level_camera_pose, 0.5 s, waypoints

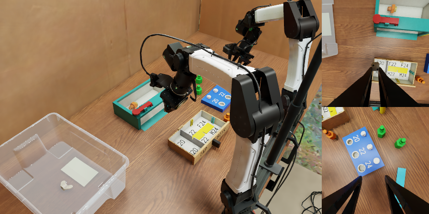R 342 665 1038, -39 89 -23, -43 5 90, 50. L 29 590 662, -27 95 17, 60 2 80, 14. Camera 779, 0 66 75, 100 0 0
R586666510461589477457505590050 L507647415473595517560502580014

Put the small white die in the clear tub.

R593674538496600496469503595057 L480644396479596517561499579000
